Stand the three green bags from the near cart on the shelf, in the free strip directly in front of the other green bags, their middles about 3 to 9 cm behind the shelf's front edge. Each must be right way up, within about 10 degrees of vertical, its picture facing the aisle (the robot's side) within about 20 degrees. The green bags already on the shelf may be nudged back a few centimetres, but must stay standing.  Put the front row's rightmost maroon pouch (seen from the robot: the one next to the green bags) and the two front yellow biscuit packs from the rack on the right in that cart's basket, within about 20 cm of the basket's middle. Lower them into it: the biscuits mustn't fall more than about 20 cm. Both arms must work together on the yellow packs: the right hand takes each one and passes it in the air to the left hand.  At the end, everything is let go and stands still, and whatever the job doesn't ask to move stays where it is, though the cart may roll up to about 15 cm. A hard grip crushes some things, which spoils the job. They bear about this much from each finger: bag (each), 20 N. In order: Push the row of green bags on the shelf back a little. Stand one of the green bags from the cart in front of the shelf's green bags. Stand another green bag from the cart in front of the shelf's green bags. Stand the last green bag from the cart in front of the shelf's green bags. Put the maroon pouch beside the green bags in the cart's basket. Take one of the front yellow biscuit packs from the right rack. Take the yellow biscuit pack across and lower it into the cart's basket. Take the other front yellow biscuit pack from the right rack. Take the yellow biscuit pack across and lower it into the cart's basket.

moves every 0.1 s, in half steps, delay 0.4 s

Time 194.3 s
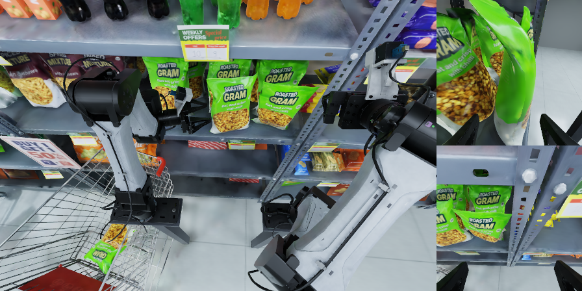C559 R568580333504552585600498497095 L487632365597507523523496403071

L439520469474476499500
L433528479467472489500
L423532481463466482500
L425522483465466478500
L429508487469470475500
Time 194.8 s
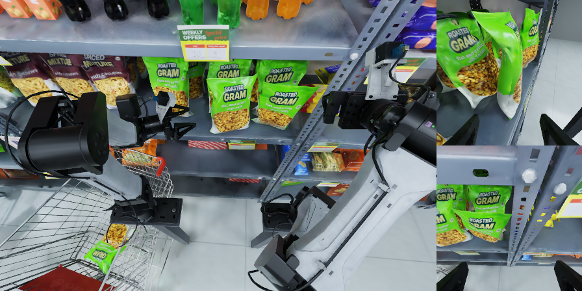C559 R568580333504552585600498497095 L474628358591516537538497408071

L431504487471470473500
L433504487473468471505
L435504487473468469505
L437504485473468467500
L435506487473468467500
